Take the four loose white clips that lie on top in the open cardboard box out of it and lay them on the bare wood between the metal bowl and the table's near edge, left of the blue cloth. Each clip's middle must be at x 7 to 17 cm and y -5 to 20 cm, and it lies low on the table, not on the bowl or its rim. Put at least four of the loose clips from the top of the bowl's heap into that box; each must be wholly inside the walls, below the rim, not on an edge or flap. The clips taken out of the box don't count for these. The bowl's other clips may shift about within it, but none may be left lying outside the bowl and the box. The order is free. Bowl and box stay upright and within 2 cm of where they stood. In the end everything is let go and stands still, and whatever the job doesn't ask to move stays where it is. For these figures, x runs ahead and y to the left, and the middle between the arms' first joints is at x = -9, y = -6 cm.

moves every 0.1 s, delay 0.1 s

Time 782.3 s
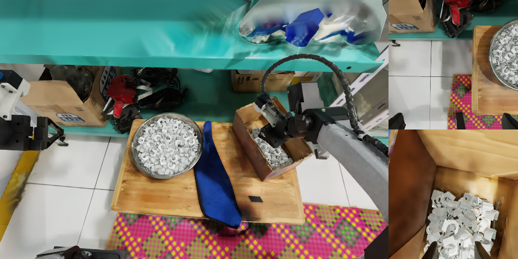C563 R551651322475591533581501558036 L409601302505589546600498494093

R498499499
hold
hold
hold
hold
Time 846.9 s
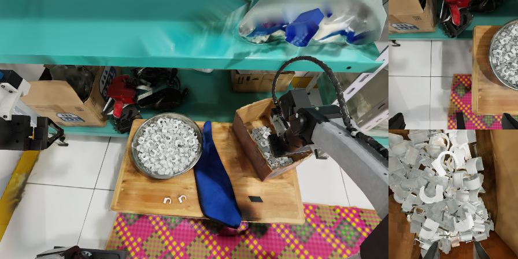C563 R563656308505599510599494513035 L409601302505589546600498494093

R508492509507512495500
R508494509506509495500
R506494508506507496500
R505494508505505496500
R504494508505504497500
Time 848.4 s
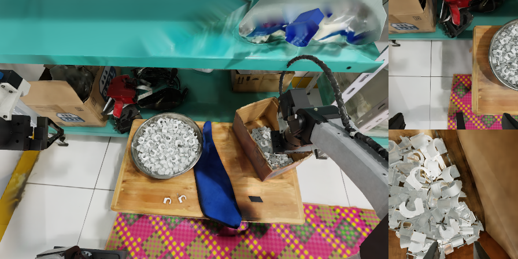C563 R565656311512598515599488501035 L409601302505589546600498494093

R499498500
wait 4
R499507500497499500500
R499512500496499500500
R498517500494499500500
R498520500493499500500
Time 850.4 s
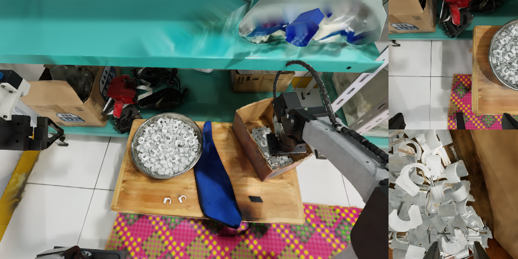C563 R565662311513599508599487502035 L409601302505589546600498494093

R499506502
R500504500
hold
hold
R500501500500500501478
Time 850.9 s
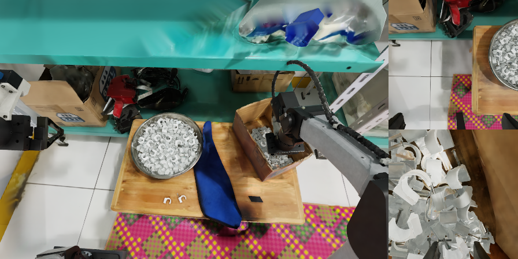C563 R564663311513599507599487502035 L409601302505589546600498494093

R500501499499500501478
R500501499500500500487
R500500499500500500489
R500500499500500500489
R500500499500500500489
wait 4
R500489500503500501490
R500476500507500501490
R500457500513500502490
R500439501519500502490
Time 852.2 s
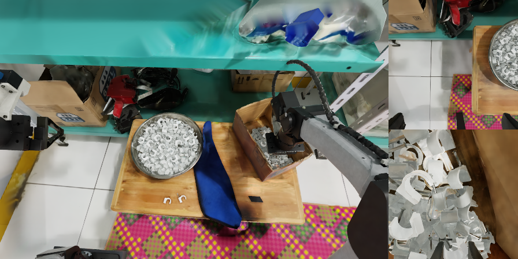C563 R564662312512599509599488502024 L409601302505589546600498494093

R500425501522498503490
R499422500522497502490
R484432493514491501490
R468440489507485500490
R457459486502482499490
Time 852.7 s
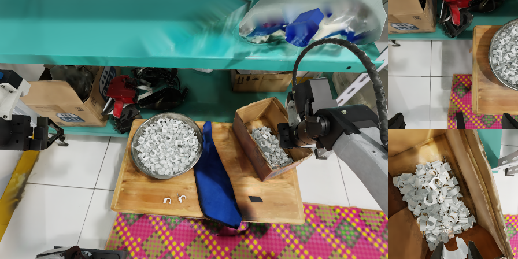C563 R560634312507594534599491505024 L409601302505589546600498494093

R456478481500483498490
R460490478499485498490
R472492484500490498490
R473492486501490498490
R471493486502490498490
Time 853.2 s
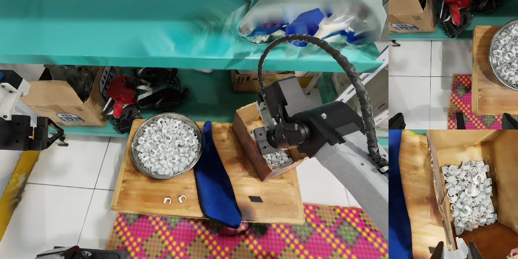C563 R544630306501595532597490524024 L409601302505589546600498494093

R463493485502489498490
R472493489503492499490
R473496491503493499490
R472499492503492498490
R465502490502491498490
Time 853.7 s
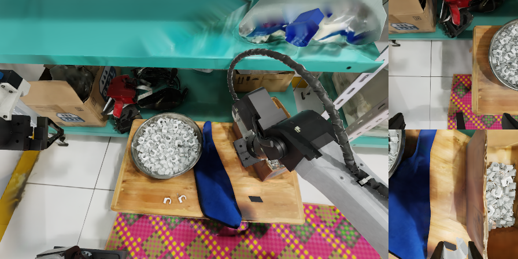C563 R531631300497595532592490538024 L409601302505589546600498494093

R470503493502492499490
R471506496502493499490
R468505497503492499490
R462508495503490499490
R467505496503492500490
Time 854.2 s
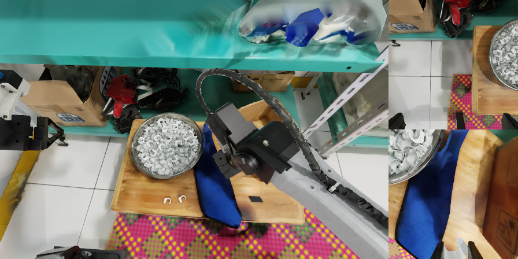C563 R518634294495596529585489551024 L409601302505589546600498494093

R468503498504492501490
R465503499504492501490
R458505496504489501490
R464504498504491501490
R466504498504491501490
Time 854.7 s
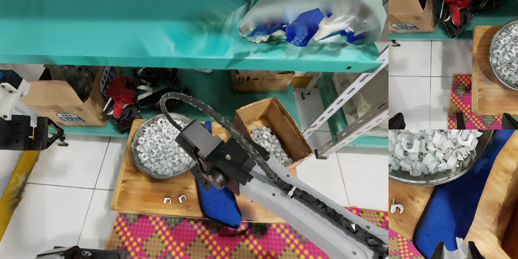C563 R504640289493596527577488563024 L409601302505589546600498494093

R464503498504491501490
R457505496504489501490
R464503497504490501490
R465504497503490501490
R463504496503489501490
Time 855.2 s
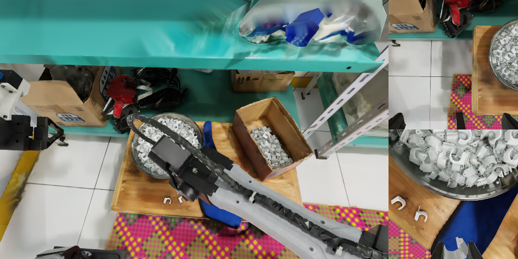C563 R491644285490596525569488572024 L409601302505589546600498494093

R456506494503487501490
R464505494503489501490
R464506494502489501490
R462505494502488501490
R455507492502486501490
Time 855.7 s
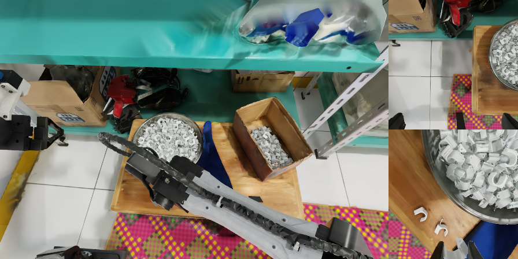C563 R478648282488596524559487580024 L409601302505589546600498494093

R464506491501488501490
R467511491500489500490
R468515492500489500490
R463519491500488500490
R471516491500490499490
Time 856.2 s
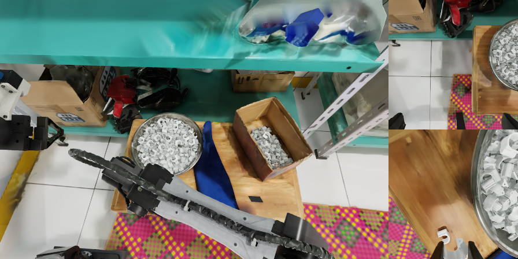C563 R464655278485596522546487588024 L409601302505589546600498494093

R479518494500492499490
R487518498500495498490
R490519501500497498490
R490519501500497498490
R491514500500497498490
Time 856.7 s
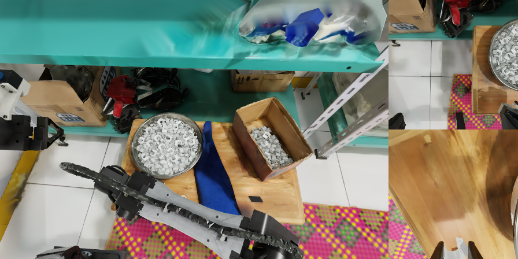C563 R460664276489598518541488590024 L409601302505589546600498494093

R491510500501497499490
R492507500
R495508500501498499490
R495509500
R495511500500498498490
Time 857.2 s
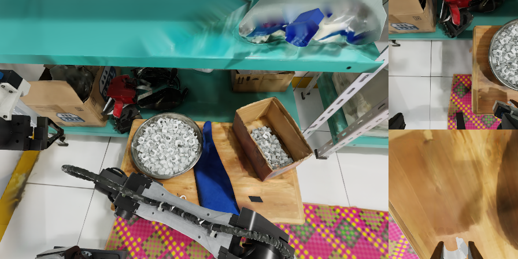C563 R459667276490598518541488591024 L409601302505589546600498494093

R495510501
R495506501
R496502500
R496500500
R496500500
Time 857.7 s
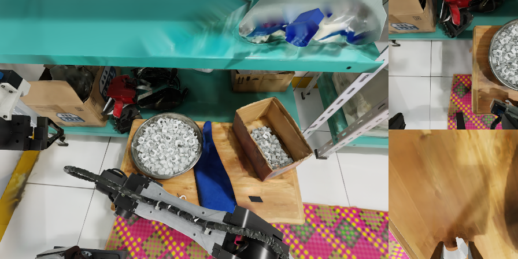C563 R459670276492598517540488591024 L409601302505589546600498494093

R496500500
R496500500
R496500500
R497500500
R498500501
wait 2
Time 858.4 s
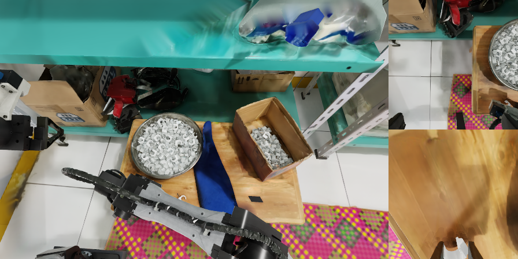C563 R458670276491598517539488591024 L409601302505589546600498494093

hold
hold
R501500501500500500514
R501500501500500500512
R501500501500500500509
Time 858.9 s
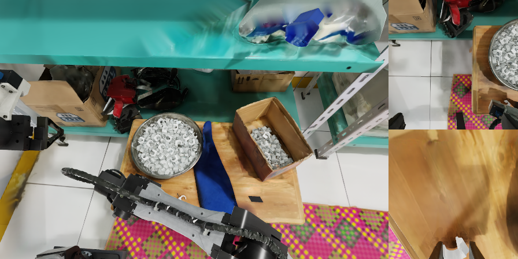C563 R457670276491598517538487592031 L409601302505589546600498494093

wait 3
R501493500501500501500
R501486500501500502500
R501472501502505505500
R502458502502509508500
R507446508501516510500
R511437514501521512500
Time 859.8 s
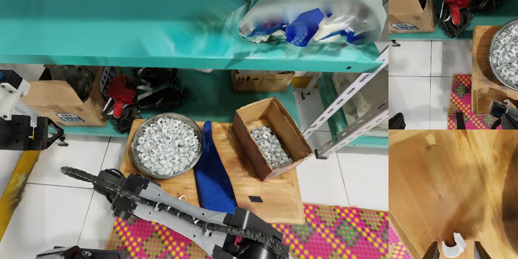C563 R457667276489598518541488590036 L409601302505589546600498494093

R519444522500524512500
R526454531500527512500
R522468524499521509500
R524476523498520509500
R524479523498520509500
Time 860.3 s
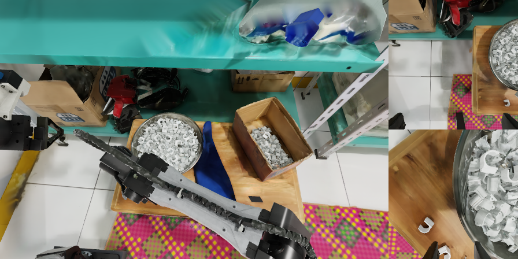C563 R464653287484596523566493575036 L409601302505589546600498494093

R519481517498516509500
R518475522500518511500
R518474524500519512500
R515476520500517511500
R515480519500514509500
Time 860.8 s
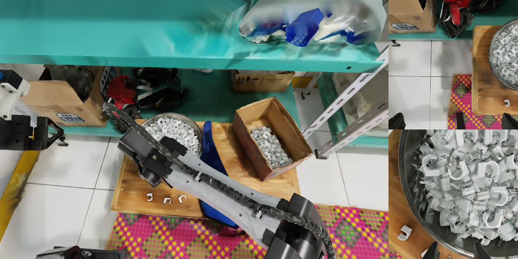C563 R471651295483595525579498561036 L409601302505589546600498494093

R513485516500511507500
R512488514500509506500
R512489512500508505500
R509489509500506505500
R506492505499504504500
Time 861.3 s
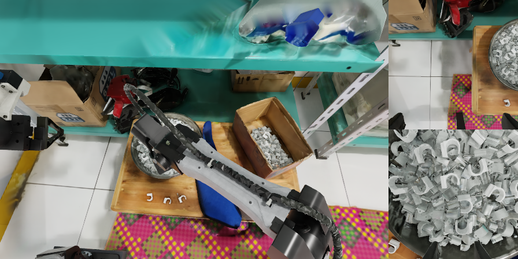C563 R476650302483595527586501550036 L409601302505589546600498494093

R503495502499503503500
R502497501499503503500
R502500501499503502500
R503503501498503502500
R503504501498503501500
R503504501498503501500
R503504500498502501500
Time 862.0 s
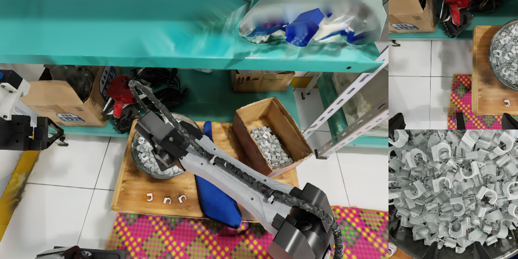C563 R477650304483595527587501549036 L409601302505589546600498494093

R502504500498502501500
R502504500498502501500
R502504500
R502504500
R501503499
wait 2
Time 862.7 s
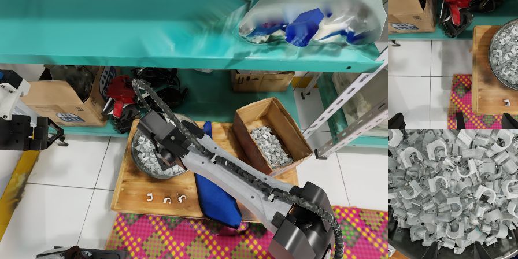C563 R478651304483595526588503547036 L409601302505589546600498494093

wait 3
R500507500499500498500
R499512500498500498500
R499516500498500497500
R499514501498500497500
R498509501
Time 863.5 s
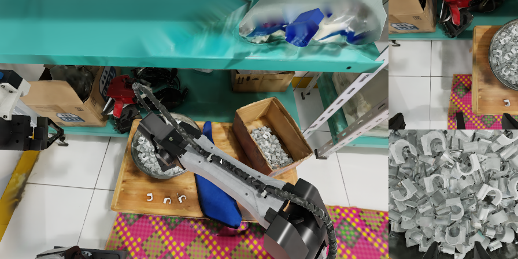C563 R478655303485596523588502547036 L409601302505589546600498494093

R498506501499499499500
R498504502500499499500
R498505502499499499500
R497505502
R497502502
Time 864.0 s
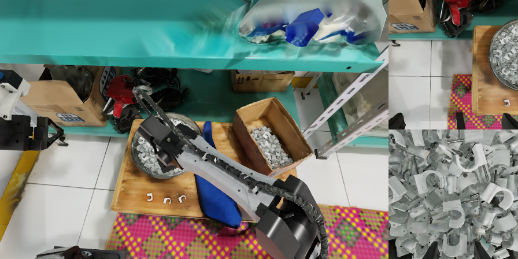C563 R478659303488597521588501547036 L409601302505589546600498494093

R497498502
R497498502
R497498502
R497498502
R497498502
R497498502
R498498502
R499498501
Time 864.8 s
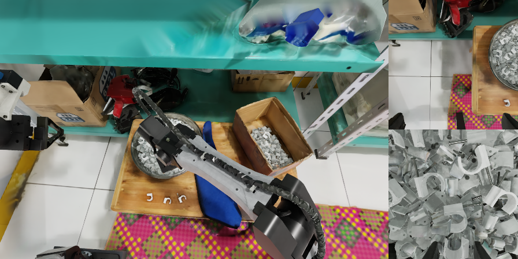C563 R478660304488597521588501547036 L409601302505589546600498494093

hold
hold
hold
hold
hold
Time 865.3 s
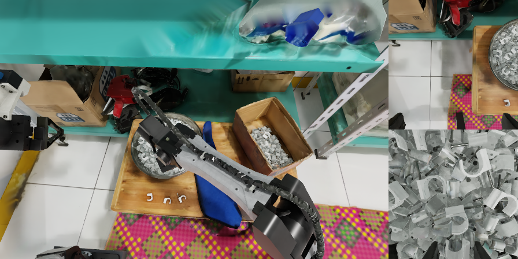C563 R477660304487597521588501548036 L409601302505589546600498494093

R501499499500500499477
R501500499500501499477
R501500499500501499487
R501501499500501499492
R501501500500501499492
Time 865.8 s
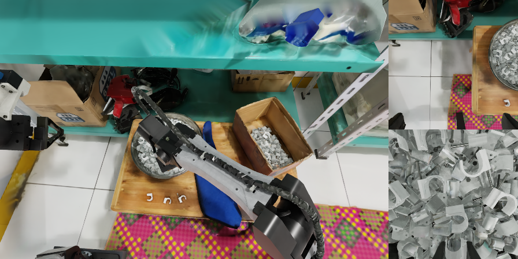C563 R477659304487597521588501548021 L409601302505589546600498494093

R501501500500500500492
hold
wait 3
R500493500502500501490
R500486500503500502490
R501472501505500504490
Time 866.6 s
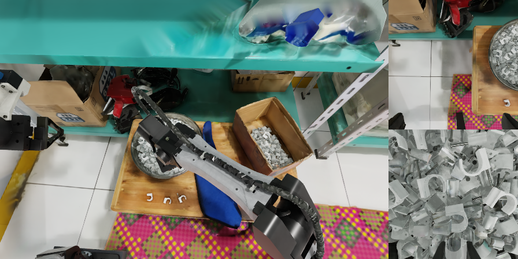C563 R477659304488597521588501548021 L409601302505589546600498494093

R501457501507500506490
R518448505510499508490
R534444508512498508490
R545453511512498507490
R545462517512498507490
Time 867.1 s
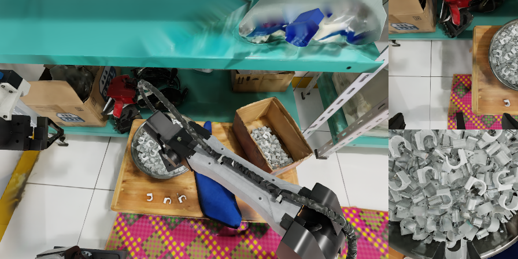C563 R486648304483595528588502548021 L409601302505589546600498494093

R540472516512496507490
R523480510509495505490
R521479509509495506490
R523476510510494507490
R532474509511494508490
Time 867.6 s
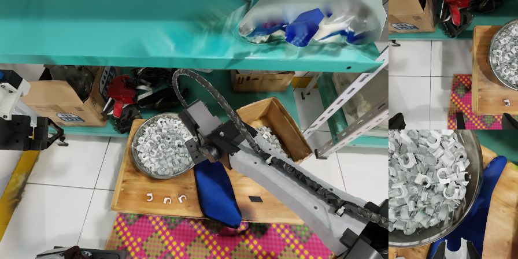C563 R501644308480592534587500549021 L409601302505589546600498494093

R524474510510496507490
R522473511511495507490
R523476511511494507490
R532478509510494507490
R524478509509495506490
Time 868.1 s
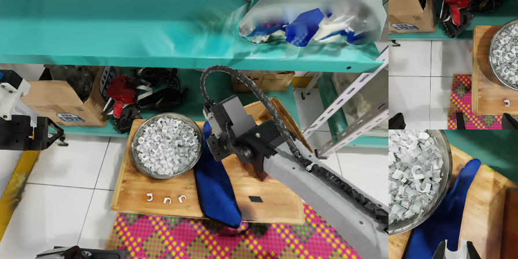C563 R516640312477588541587500550021 L409601302505589546600498494093

R522477510510495507490
R523479510511493507490
R530481510511493507490
R523481510510495506490
R520480512511493506490
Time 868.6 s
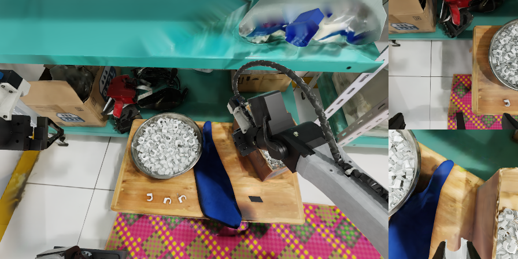C563 R529638315474585546587500550021 L409601302505589546600498494093

R522482513512492506490
R529484515512492507490
R522483512511494506490
R516491512509494505490
R515500511507495504490
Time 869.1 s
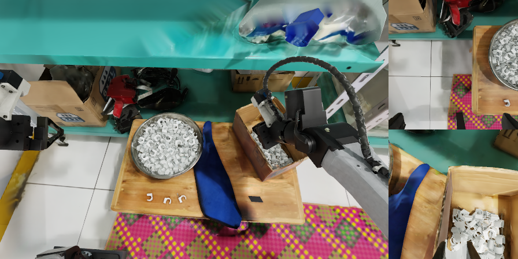C563 R542637321470580551586500550021 L409601302505589546600498494093

R519507512505496504490
R517521510500498503490
R505533507495497503490
R497538503492496502490
R495526501495496502490
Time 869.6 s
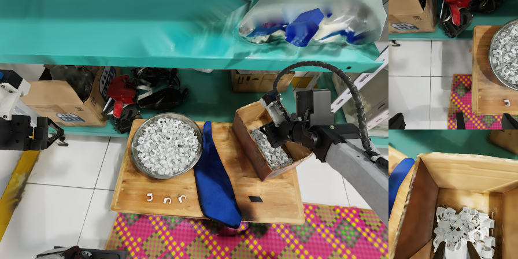C563 R549646324469582549586503550021 L409601302505589546600498494093

R494520501496497502490
R494515501497497503490
R494517502497497503490
R495516501497497503490
R495510502498498503490
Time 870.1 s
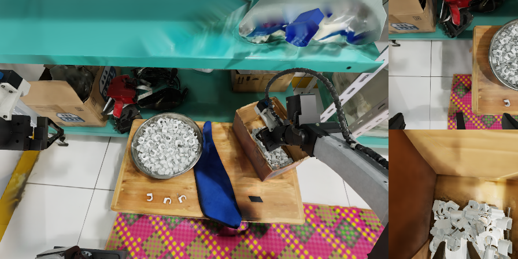C563 R549656323469586540586507550021 L409601302505589546600498494093

R495507502499498503490
R495505503500498503490
R495504503500498503490
R495504503500498503490
R495504504500498503490
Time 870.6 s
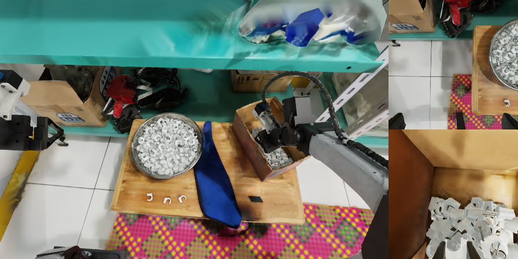C563 R549661323470588536586509550021 L409601302505589546600498494093

R495503504500498503490
R495500504501498503490
R495498504502498503490
R495498504501498503490
R495498503501498503490
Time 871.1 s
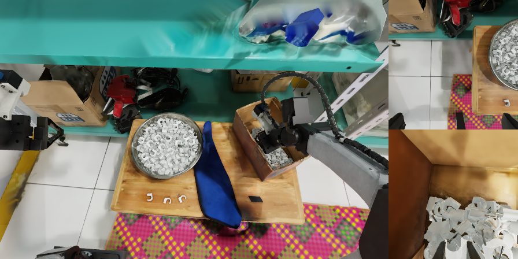C563 R549663323469589535586510550021 L409601302505589546600498494093

R495498503501498503490
R495498503501498503490
R496498502501498502490
R497498502
R498498501
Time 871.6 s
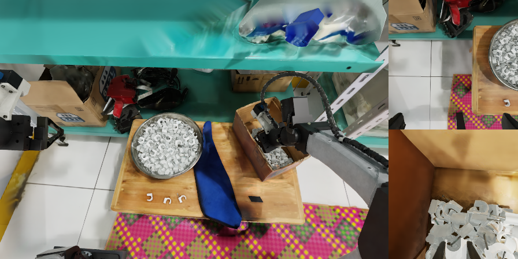C563 R548663323468588535585511551021 L409601302505589546600498494093

R499498501
R500498501
R500498501
R500498501
R500498501
hold
R500499501500500500515
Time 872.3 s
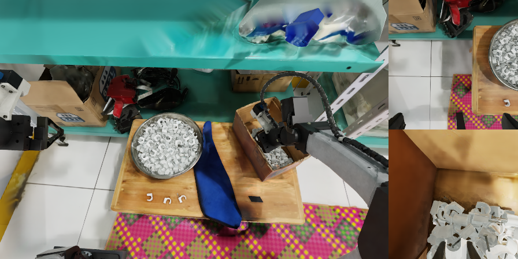C563 R548663323467588535585512552021 L409601302505589546600498494093

R500499500500500500515
R500499500500500500511
hold
hold
hold
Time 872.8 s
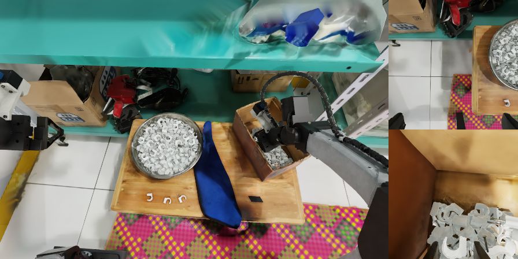C563 R548662324467587535585511552034 L409601302505589546600498494093

R500493499502500500500
R500484499504500500500
R501476498500498498500
R502467496496497495500
R505467489492496493500
R509475478489495491500
R513492463484495489500
R514500458483495488500
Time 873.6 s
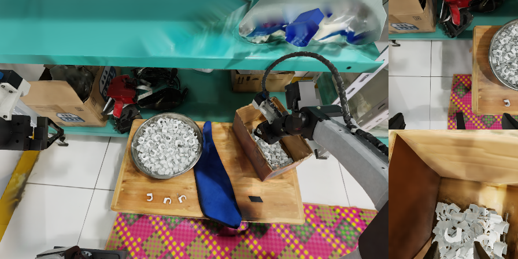C563 R549652323470591528583510555034 L409601302505589546600498494093

R512499467488496491500
R511498471490496492500
R510495476492496492500
R510494478493497493500
R508493482495497494500
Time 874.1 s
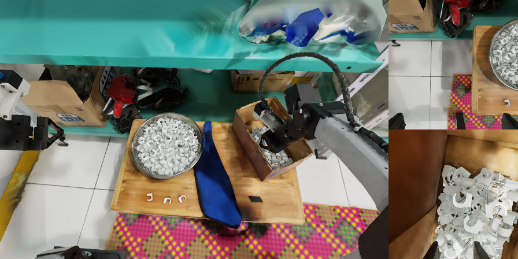C563 R552654314476596515581511557034 L409601302505589546600498494093

R507496484496498495500
R506497486496498495500
R506499487497499496500
R505500487496499496500
R505502487496499496500
